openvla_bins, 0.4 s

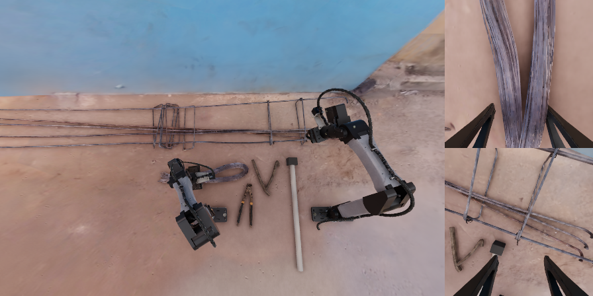R 430 -69 941, -10 -2 99, 93 -34 9, 69. L -114 148 1044, 34 3 94, 13 99 -8, 74. Camera 1076, 0 -25 -97

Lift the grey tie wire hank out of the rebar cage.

128 128 128 128 128 128 192 123 122 98 128 127 127 204
